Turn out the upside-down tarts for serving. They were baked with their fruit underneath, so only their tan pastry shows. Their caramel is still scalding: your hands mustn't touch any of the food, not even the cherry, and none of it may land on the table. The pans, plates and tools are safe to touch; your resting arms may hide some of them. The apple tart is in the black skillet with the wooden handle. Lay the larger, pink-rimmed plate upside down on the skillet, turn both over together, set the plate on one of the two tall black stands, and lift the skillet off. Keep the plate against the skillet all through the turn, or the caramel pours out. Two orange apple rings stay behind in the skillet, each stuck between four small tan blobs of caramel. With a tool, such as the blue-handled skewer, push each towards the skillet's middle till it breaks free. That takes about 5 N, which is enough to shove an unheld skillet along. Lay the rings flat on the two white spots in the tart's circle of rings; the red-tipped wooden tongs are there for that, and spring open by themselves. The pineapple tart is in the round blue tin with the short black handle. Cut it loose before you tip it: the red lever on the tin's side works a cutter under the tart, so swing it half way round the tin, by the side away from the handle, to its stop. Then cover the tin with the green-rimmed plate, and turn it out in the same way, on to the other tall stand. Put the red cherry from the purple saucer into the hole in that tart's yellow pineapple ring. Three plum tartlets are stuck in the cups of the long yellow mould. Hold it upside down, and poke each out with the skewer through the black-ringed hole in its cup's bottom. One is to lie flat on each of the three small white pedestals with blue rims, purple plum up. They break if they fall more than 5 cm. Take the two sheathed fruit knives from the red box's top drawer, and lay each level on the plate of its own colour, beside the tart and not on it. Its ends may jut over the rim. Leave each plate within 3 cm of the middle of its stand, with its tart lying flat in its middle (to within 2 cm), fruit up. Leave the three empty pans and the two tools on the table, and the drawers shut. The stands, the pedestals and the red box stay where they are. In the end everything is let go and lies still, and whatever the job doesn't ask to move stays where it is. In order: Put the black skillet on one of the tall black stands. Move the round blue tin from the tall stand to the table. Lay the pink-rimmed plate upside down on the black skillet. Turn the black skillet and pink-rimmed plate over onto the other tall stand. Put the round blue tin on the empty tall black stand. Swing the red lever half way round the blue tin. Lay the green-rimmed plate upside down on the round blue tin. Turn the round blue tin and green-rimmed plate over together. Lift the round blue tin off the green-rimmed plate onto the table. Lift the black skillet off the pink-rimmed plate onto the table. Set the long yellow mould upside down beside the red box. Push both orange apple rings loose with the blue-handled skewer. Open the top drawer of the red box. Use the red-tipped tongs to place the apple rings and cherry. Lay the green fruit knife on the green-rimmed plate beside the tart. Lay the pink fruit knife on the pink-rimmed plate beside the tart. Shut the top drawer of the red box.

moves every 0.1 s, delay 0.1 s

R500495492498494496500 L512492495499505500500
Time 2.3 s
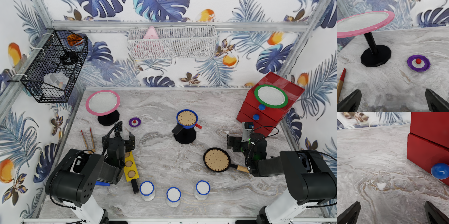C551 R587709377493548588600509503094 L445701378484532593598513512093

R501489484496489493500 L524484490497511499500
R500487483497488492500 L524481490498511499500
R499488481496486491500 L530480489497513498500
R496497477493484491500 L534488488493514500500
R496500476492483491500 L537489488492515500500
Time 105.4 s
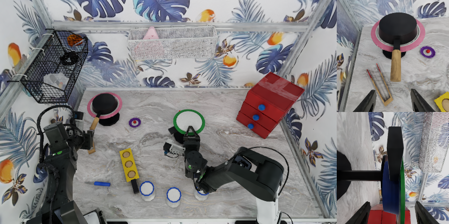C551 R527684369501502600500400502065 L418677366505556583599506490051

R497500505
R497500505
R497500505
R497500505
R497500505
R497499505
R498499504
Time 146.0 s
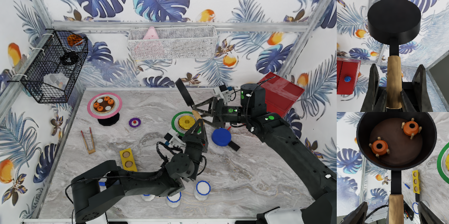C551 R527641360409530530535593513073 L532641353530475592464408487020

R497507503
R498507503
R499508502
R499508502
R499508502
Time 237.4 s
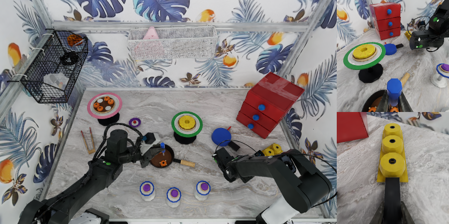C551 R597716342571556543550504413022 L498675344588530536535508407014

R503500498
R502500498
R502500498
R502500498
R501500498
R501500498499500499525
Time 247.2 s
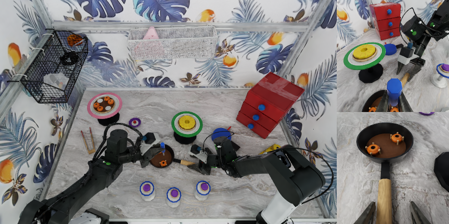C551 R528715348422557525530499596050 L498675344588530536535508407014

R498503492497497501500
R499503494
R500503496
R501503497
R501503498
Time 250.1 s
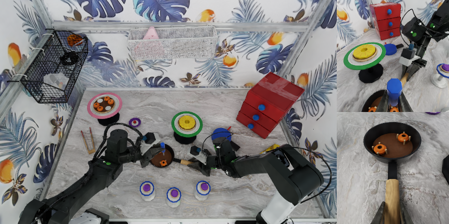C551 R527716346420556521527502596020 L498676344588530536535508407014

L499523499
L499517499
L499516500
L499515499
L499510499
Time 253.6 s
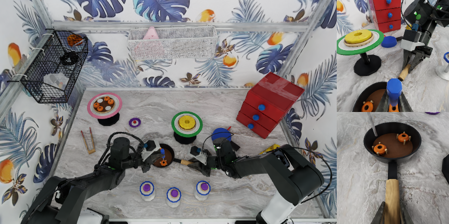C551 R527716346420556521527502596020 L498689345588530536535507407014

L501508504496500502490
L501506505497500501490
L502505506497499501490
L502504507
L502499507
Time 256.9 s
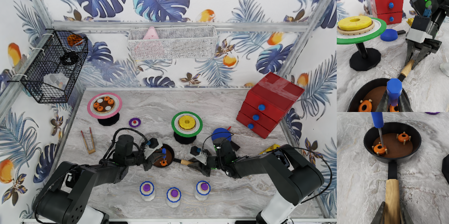C551 R527716346420556521527502596020 L499695348588535533535501406014

L499510496495499502490
L499510496495500502490
L499510496496500502490
L499510496496500502490
L499510496495500502490
L499510496495499502490
L499510496495499502490
L499510496495500502490
L499510496496500502490
L499510496496500502490
L499510496495500502490
L499510496495499502490
L499510496495500502490
L499510496496500502490
L499510496496500502490
L499510496495499502490
L499510496495499502490
L499510496496500502490
L499510496496500502490
L499510496496500502490
L499510496495500502490
L499510496495500502490
L499510496495500502490
L499510496496500502490
L499510496496500502490
L499510496496499502490
L499509496496500502490
L499510496496499502490
L498510496496499502490
L499510496496499502490
L498510496496499502490
L498509496496499502490
L498510496496499502490
L498510496496499502490
L498510496496500502490
L499510496496500502490
L499510496496500502490
L499509496496499502490
L499509496496499502490
L499509496496499502490
L498510496496499502490
L498510496496499502490
L498509497496499502490
L498509497496499502490
L498509497496499502490
L498509496496499502490
L498510496496499502490
L498509497496499502490
L497509497496499502490
L497509497496499502490
L498509497496499502490
L498509496496499502490
L498509496496499502490
L498509497496499502490
L498509497496499502490
L498509497496499502490
L497504495498499501490
L497498494500499500490
L496492493502499500490
L496487491504499499490
L497482491507500498490
L498478492510501497490
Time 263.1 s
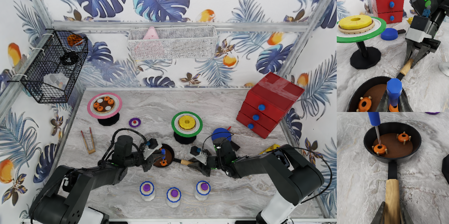C551 R527716346420556521527502596020 L498694347587536534536502407014

L499482494508501497490
L500487496506501497490
L500491497505501498490
L500492498505501498490
L501491498505501498490
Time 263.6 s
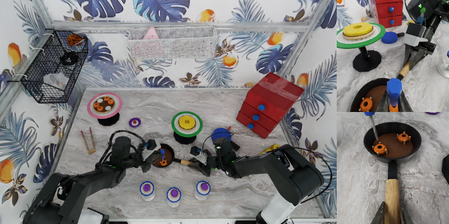C551 R527716346420556521527502596020 L498692346587534536536504407014

L501491498505501498490
L501490498505501498490
L501491498505501498490
L501490498505501498490
L501490498505501498490
L501490498505501498490
L501490498505501498490
L500490499505501498490
L500490499505501498490
L501490498505501498490
L502490498505501498490
L501490498505501498490
L500490498505501498490
L501490498505501498490
L501490498505501498490
L501490498505501498490
L501490498505501498490
L501490498505501498490
L501490498505501498490
L501490498505501498490
L501494499504501498490
L502497500502501499490
L502501501
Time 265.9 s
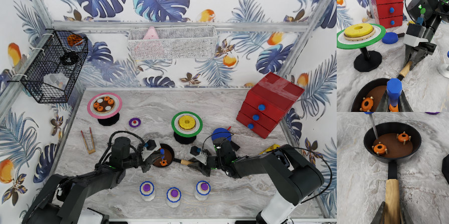C551 R527716346420556521527502596020 L497691346587533536537505407014

L503504501499502500490
L503506502
L503506502499502500490
L504504502499502500490
L504499502
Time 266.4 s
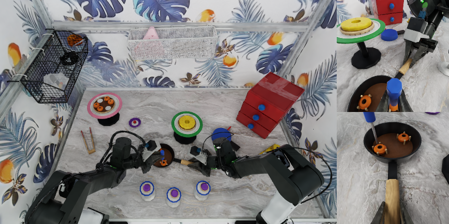C551 R527716346420556521527502596020 L497694346586536535537502407014

L504497503
L504496503
L504496503
L504495503502502499490
L504495503502502499490
L503495502502502499490
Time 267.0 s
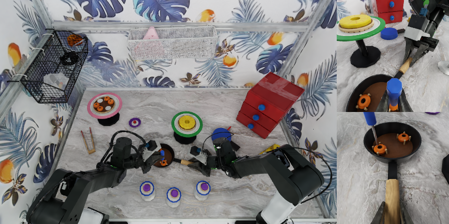C551 R527716346420556521527502596020 L497695346586536535537502407014

L503496501
L503496501
L503496501
L503496501
L503496501
L503496501
L503496500
L502498499
L502498499
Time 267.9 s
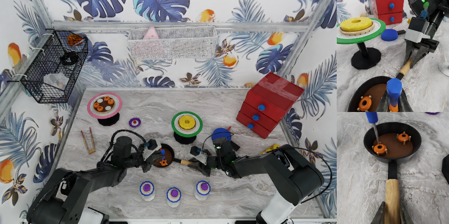C551 R527716346420556521527502596020 L498694346587536535536503407014

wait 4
L502499500
L502499500
hold
hold
hold
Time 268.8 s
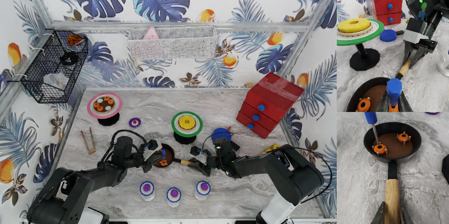C551 R527716346420556521527502596020 L499694346587535534535503406014

hold
L500501501
L500503501
L500505501499500500490
L500505501498500500490
L500505501
L500505501498500501490
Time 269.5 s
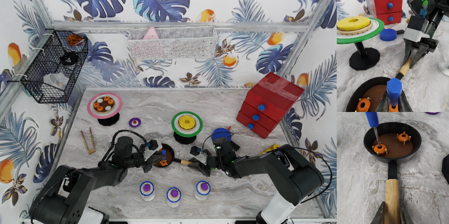C551 R527716346420556521527502596020 L499695347587536533535502406014

L500505501498500501490
L500505501497500501490
L500507501497500501490
L499509500496499501490
L499508500497499501490
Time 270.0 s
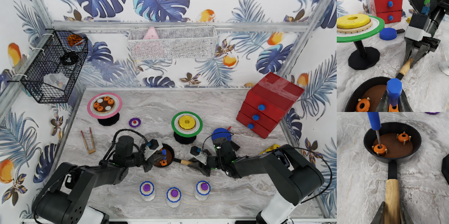C551 R527716346420556522527502596020 L499697347587537532535501406014

L499504500
L499502500
hold
hold
hold
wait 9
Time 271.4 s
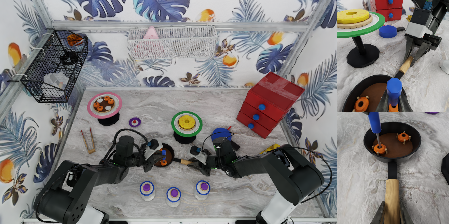C551 R527716346420556522527502596020 L499698347587537533535500406014

L498501503
L497501506499499500490
L496501510499498500490
L496500512
L495499514500497500490
L494498517501497500490
L494498515502496500490
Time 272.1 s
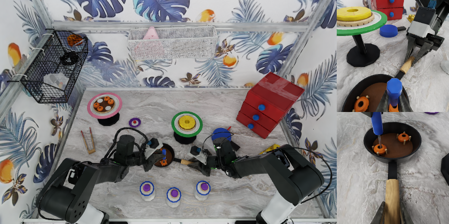C551 R528716346421557522528502596020 L499698349587538532535497406014

L493498517502496501490
R499500498 L492498517503496501490
L492498518503495501490
R499500498 L491497520503495501490
R499500497 L490497522504494502490
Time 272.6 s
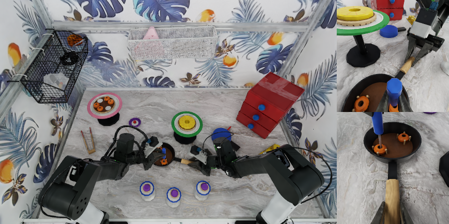C551 R528716347421557523529502596020 L499698350588537530535495406014

R499500497 L490497523504493502490
R499501496 L490497521505493502490
R499501496 L490497520505493502490
R499500496 L490497519506494502490
R498500496 L490497519506494502490
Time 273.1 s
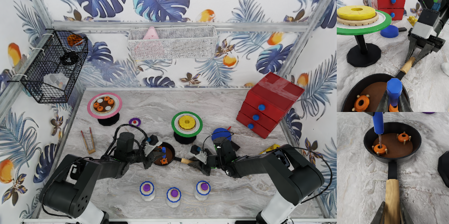C551 R528716347421557523529501596020 L499698351588538530535493407014

R499501496 L490497519506494502490
R499501496 L490497519506494503490
R499501496 L490497519506493503490
R499500496 L490497519506493503490
R499500496 L490497519506493503490
R499501496 L490497519506493503490
R498501496 L490497519506493503490
R498501496 L490497519506493503490
R499501496 L490497519506493503490
R499501496 L491498518506494503490
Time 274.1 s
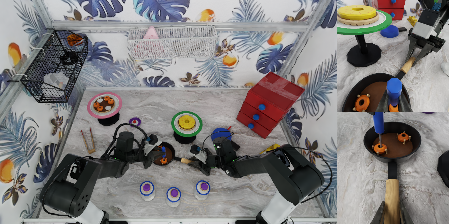C551 R528716347421557523529501596020 L498698352587538531536494407014

R499501496 L495498511505497502490
R499500496 L503501497
R499500496 L506502490498505498490
R499500497 L507502489498505498490
R499500496 L507502489498505498490
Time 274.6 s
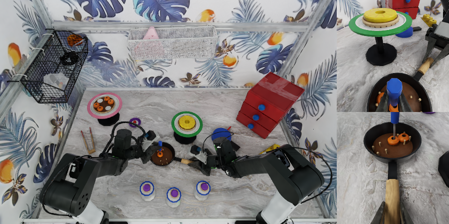C551 R528716347421557523529502596020 L495698359582539542545501410014

R499501496 L507501489498505498490
R499501496 L507501489498505498490
R499500496 L507501489498505498490
R499500497 L507501489498505498490
R499500497 L507501489498505498490
R499500496 L506501490498505498490
R499500497 L509500493498505498490
R499500497 L512500495499506498490
R499500497 L516500497499507498490
R499500497 L519497499500507498490
R499500497 L519497499500507498490
R499500497 L519497499499507498490
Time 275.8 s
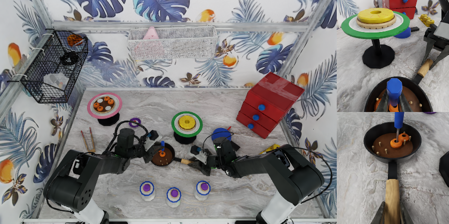C551 R528716347421557523528502596020 L498698359584539539541501409014

R499500498 L518497499499507498490
R499500498 L519497499499507498490
R499500498 L512498496499505498490
L506498494498504498490
L502496493499503498490
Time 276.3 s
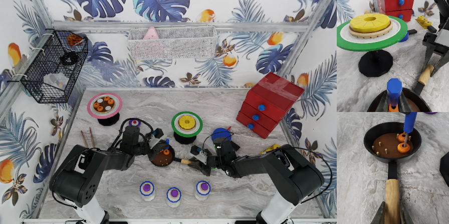C551 R528716346421557522528502596020 L503698361586538536538502407014

L502494492499503498490
L502492491500503498490
L502489490501503498490
L502485489502503497490
L501482488503503497490
L500481487503503497490
L500479487504503497490
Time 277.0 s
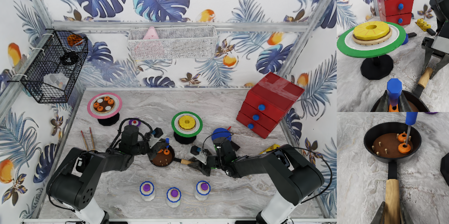C551 R528716346421557522528502596020 L503694361586535537538505408014

L493484492502504498490
L488492496500504499490
L487498497498504499490
L489498498498504499490
L492497497499505499490
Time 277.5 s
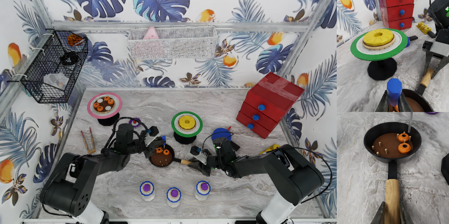C551 R528716346420557522527502596020 L499690361586532539538509408014

L493496498499505499490
L494497498498505499490
L495498498498505499490
L495499497497504500490
L495501497497504500490
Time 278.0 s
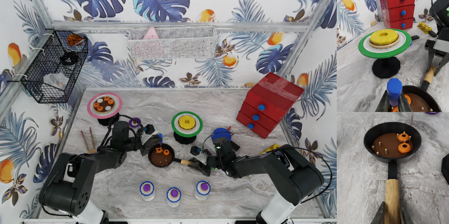C551 R528716346420556522527502596020 L495688364587532539537511408014

L497502496496504499490
L499501495497504499490
L501501494496504499490
L502501494496504499490
L502501494496504499490
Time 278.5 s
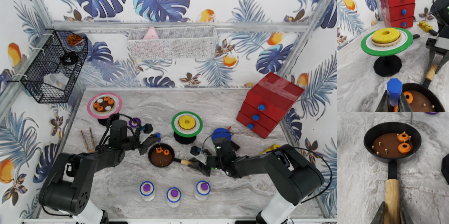C551 R528716346420556522527502596020 L493689364586532538537511408014

L501501494497503498490
L501501494497503498490
L501501495497503498490
L502501494497503498490
L502501494497503498490
L502501494497503498490
L502501494497503498490
L501501494497503498490
L501501495497503499490
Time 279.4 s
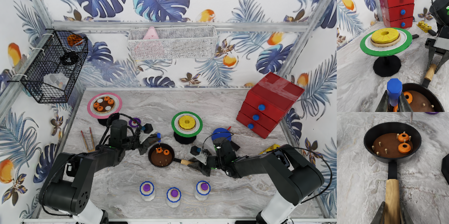C551 R528716346420556521527502596020 L494688364587532537535511407014

L500501496497502499490
L500502497497501500490
L500501498
L500501498
L500501498
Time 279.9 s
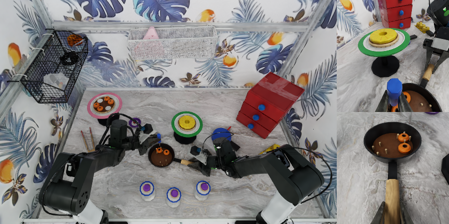C551 R528716346420556521527502596020 L494689363588532536535510407014

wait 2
L499503498
L498506497496500500490
L498507497496500500490
L498510497496500500490
L499511497495500500490
L499511497495500500490
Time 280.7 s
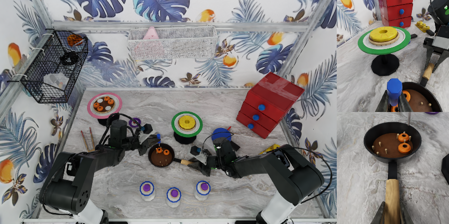C551 R528716346420556521527502596020 L493690363587533536535508407014

L499510497495500500490
L499508497496500500490
L499506497497501500490
L499504497
L500504497
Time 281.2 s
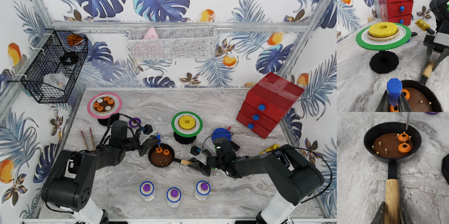C551 R528716346420556521527502596020 L493692363587534535535506407014

L500503497
L500503497
L500503497
L500503497
L500503497
L500503497
L500503497
L500503497
L500502498
L500502499
hold
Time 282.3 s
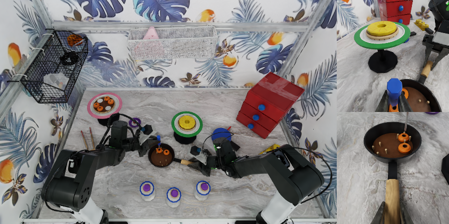C551 R528716346420556521527502596020 L493692363588534534534505406014

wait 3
L500502500
L500504500499500500490
L500505501498500500490
L500505501
L500504502499499500490
L500503502499499500490
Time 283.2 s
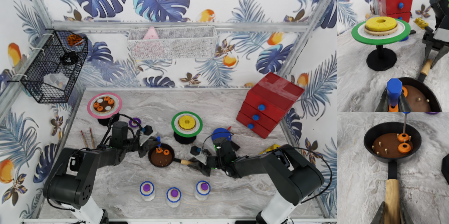C551 R528716346420556521527502596020 L493695362588536533534502406014

L500503503
L500503503499499500490
L500504503
L500503504499500500490
L500503504
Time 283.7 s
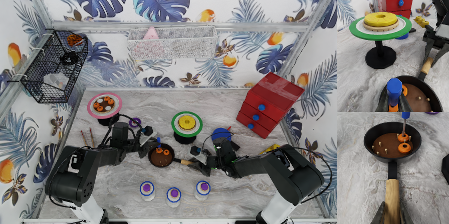C551 R528716346420556521527502596020 L493697362587537532534500406014

L501503504499500500490
L501501503
L501498503
L501498502
L501498502
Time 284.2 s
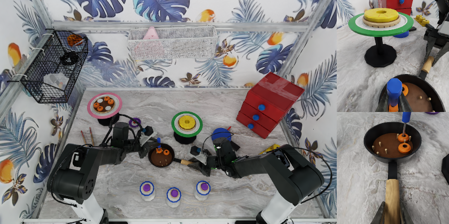C551 R528716346420556521527502596020 L493698363587537531534499406014

L501498502
L501498502
L501498502
L500498502
L500499502
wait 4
L502499497
L503499493500501500490
L504500490
L505500487500502501490
L505500484
L506499482500503501490
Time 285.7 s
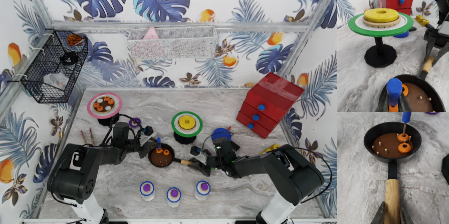C551 R528716346420556521527502596020 L493698363587537531534499406014

L506499483
L507499482499503500490
L508500480498504499490
L508500479498504499490
R501500502 L509500477497505499490
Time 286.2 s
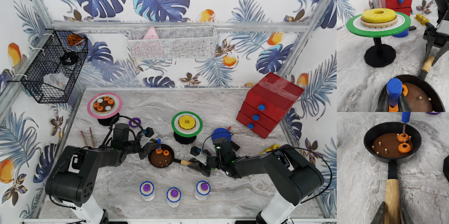C551 R527716345420556521526502596020 L493698361587538533535502406014

R501500502 L510500475497506499490
R501500503 L511500474496506499490
R501500503 L509501478496505499490
R501500503 L507501482497504499490
R501500503 L504500487498503499490
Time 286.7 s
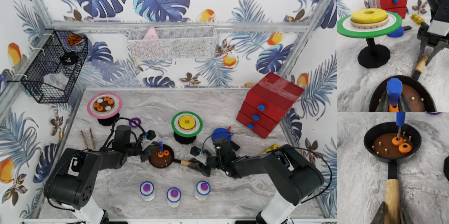C551 R527716345420556520526502596020 L495698358588538529531501405014

R501500503 L502499489
R501500502 L502499489
R501500502 L502499490
R501500502 L502499490
R501500502 L502499490
R501500502 L502499490
R500500502 L502499490
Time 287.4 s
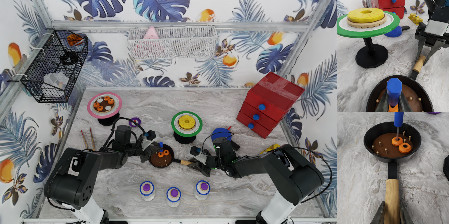C551 R527716345420556520526502596020 L496698357588538528530500405014

L502499492
L501499495
hold
hold
hold
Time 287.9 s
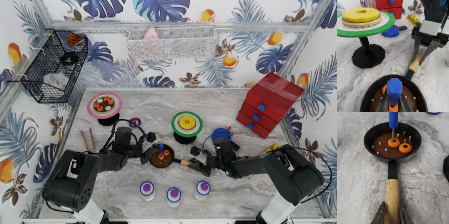C551 R527716346420556521526502596020 L496698355588538527529499404014

hold
hold
hold
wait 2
R500500500500500500526
R500500500500500500526
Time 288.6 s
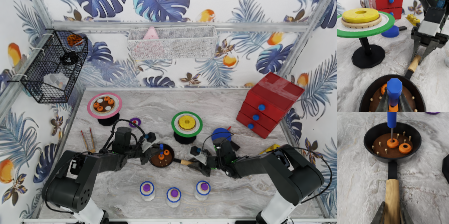C551 R528716346420557521527502596022 L496698355589538527529499404014

R500500500500499500521
hold
R499499498
R498499498
R498498498 L498501502500499500490
R498498498 L496502504499498500490
R498498498 L497500503500498500490
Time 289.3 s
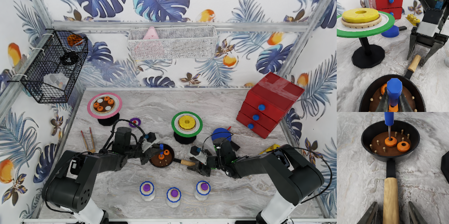C551 R528716346421558522529502596044 L496698354589538527529499404014

R497498499 L499498502501499500490
R497498499 L499496501
R497498499 L498494502503499499490
R503493497 L498493501503499499490
R509489496 L499493500503499499490
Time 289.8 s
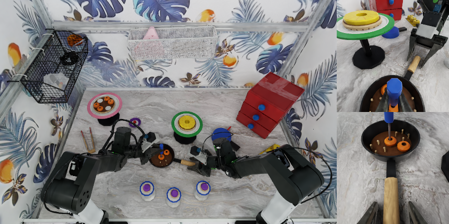C551 R528717346421558522528503596044 L496697354589537527530499404014

R516484494 L499489501505500499490
R521479492 L499486501506500499490
R527478492500503501500 L498483501507500499490
R532479492498507500500 L499481499507500499490
R524487492497506500500 L498487499505500499490
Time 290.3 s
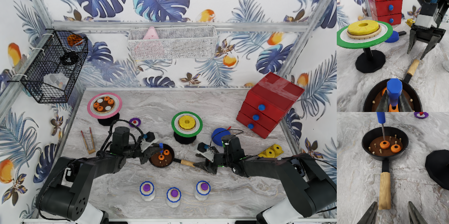C551 R536709347422556527532500595044 L496692354589534529530504405014

R521489498496510500500 L496487499502499501490
R522492503495515500500 L494486499500499503490
R527489508494521500500 L484484496497499510490
R530485515495526500500 L474482495496499517490
R531485517495527501500 L464488493493499523490
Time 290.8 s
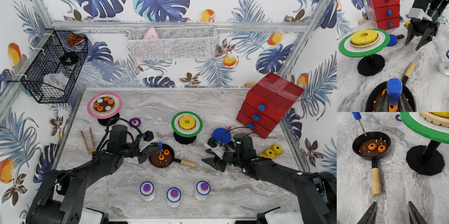C551 R545701349427556539548501588044 L494684351589536529529507404014

R532487517494528501500 L459500487490499527490
R533486518494529501500 L457514480486499530490
R532484519495529501500 L455519476484499531490
R532480522496529501500 L454518475485499532490
R533477524497529501500 L453515476487500532490
